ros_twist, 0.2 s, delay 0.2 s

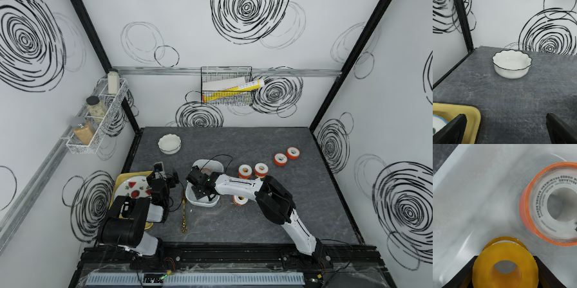R 304 132 20, 39 21 -90, 48 -88 0, 57. L 356 317 104, 96 19 -22, 20 -98 3, 90. Camera -132 69 894, 64 -1 -77, 0 -100 1

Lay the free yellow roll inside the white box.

right_twist: {linear: {x: -0.002, y: -0.001, z: -0.002}, angular: {x: 0.00, y: 0.01, z: 0.00}}
right_gripper: {position: 0.072}
left_twist: {linear: {x: 0.000, y: 0.000, z: 0.000}, angular: {x: 0.00, y: 0.00, z: 0.00}}
left_gripper: {position: 0.090}
